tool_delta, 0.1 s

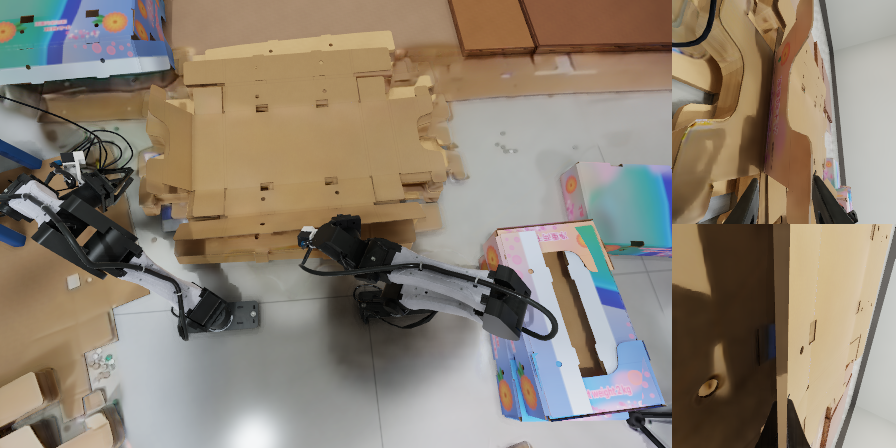R 38 884 357, -15 60 79, -6 -80 60, 3. L -482 829 440, 58 33 75, 42 -90 7, 36. Camera 1017, 3 93 36, 100 -3 0

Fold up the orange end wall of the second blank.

R483497509500496504497 L505499497498502501501
